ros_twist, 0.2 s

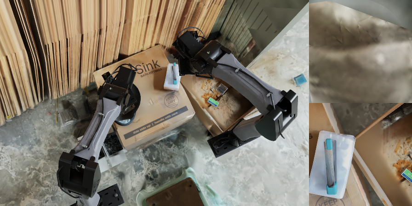R 311 -237 378, 31 -12 -94, -35 -94 0, 60. L 313 50 303, 19 -3 -98, 11 -99 5, 50. Camera 34 40 1243, 23 -10 -97, -42 -91 0

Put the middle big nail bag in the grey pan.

right_twist: {linear: {x: 0.000, y: 0.000, z: 0.000}, angular: {x: 0.00, y: 0.00, z: 0.00}}
right_gripper: {position: 0.060}
left_twist: {linear: {x: -0.002, y: -0.007, z: -0.002}, angular: {x: -0.01, y: 0.00, z: -0.02}}
left_gripper: {position: 0.010}
